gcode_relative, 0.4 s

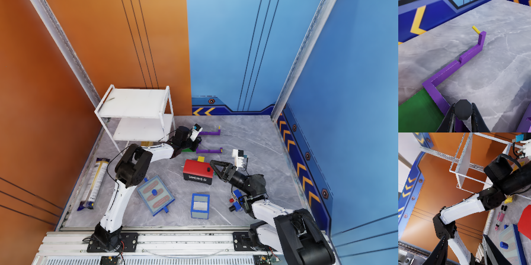R 249 -120 232, 52 83 19, 35 -1 -94, 42. L 522 -61 46, 61 -61 -51, -72 -70 -1, 18. Camera -125 -63 879, 64 0 -76, -1 -100 -1

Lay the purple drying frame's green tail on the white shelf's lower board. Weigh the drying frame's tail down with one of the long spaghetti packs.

T1 G91 G1 X16.4 Y-1.6 Z20.1 A-6.2 B-3.5 C-2.7 S41.7
T2 G91 G1 X-15.1 Y2.4 Z12.3 A0.1 B0.1 C0.3 S52.4
